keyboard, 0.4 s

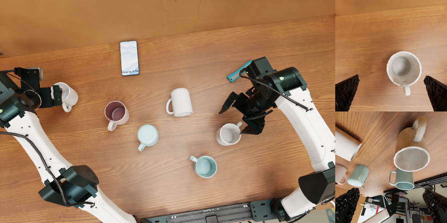R 216 769 129, -38 88 -28, 77 13 -63, 94. L -427 793 234, -9 87 49, 99 6 8, 97. Camera 957, 0 98 20, 100 0 0

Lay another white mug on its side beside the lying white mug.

R> d15 f11 s19 k3 e4 l2 L> d4 f13 w4 l1
